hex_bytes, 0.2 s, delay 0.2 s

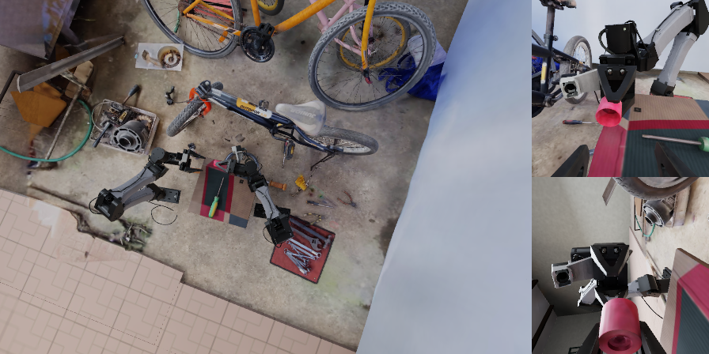R -221 1078 145, -97 6 22, 5 100 -9, 31. L -305 1069 148, 99 3 -17, -17 -7 -98, 59. Camera 1445, 1 100 8, 100 -1 0

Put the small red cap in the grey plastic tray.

80180C8027FB80B801FFF80E7FC7FA808813811584
